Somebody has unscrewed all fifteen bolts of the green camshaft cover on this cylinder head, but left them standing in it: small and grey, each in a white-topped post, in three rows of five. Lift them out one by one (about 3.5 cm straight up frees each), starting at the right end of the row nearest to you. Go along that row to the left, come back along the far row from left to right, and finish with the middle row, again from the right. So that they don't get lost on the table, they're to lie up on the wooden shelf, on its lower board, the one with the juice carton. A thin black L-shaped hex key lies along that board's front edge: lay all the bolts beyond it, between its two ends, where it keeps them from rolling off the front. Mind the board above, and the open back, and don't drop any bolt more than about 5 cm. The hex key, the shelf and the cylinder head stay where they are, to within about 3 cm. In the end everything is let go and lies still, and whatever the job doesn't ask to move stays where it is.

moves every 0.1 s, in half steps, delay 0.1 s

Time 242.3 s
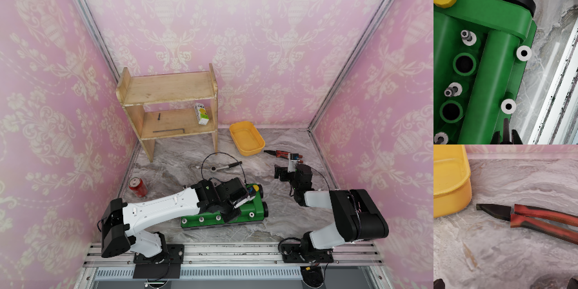C551 R588701378497545589600502503096 L515677314540590519543499410010

L388404606528446460491
L374416615535438458491
L369428621540432458491
L372428626547430460491
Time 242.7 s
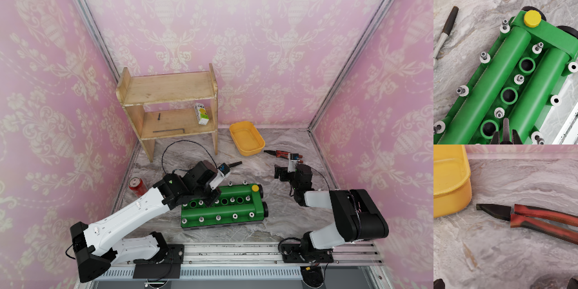C551 R588701378497545589600502503096 L498665328547578541566500425010

L370426628555428461491
L369422629560428464491
L365418628566428469491
L361414629570428473491
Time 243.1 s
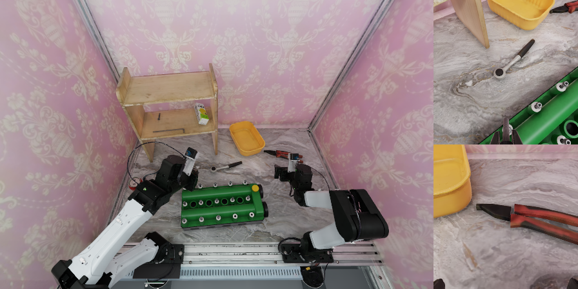C551 R588701378497545589600502503096 L475658346535559573590500457010

L358412629572432481491
L355408627573434485491
L362402628571444490491
L370398628568452496491
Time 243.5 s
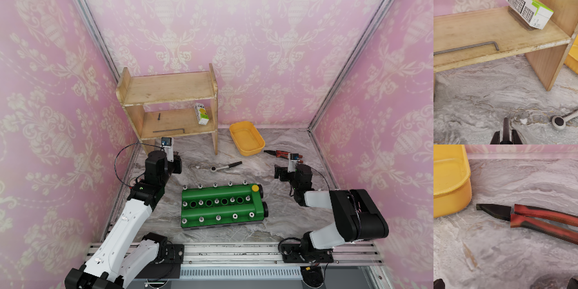C551 R588701378497545589600502503096 L453654366507537593600500492010

L393422630551470499491
L411444631535484504491
L433446635527492504491
L450444638526496505491
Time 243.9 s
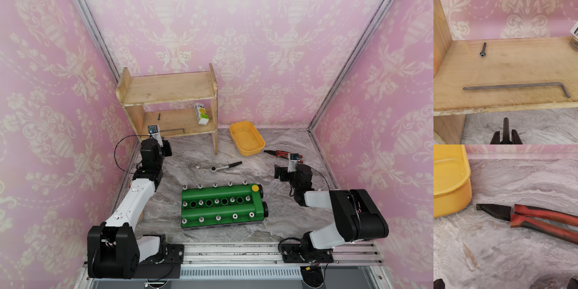C551 R588701378497545589600502503096 L435655387489527596599499512010

L464454638521500504491
L468468636516500504491
L468480636510500504491
L470488635506500506491
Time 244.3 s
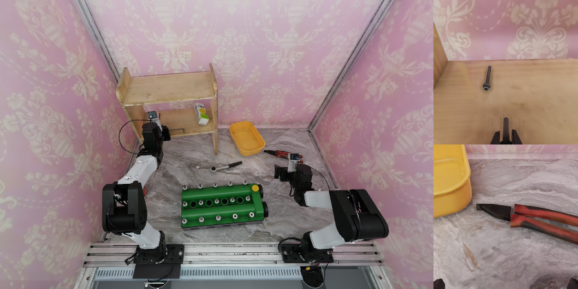C551 R588701378497545589600502503096 L430656410487526596599498514010

L469490621503500506491
L468496605499500504491
L469498575
L468498556
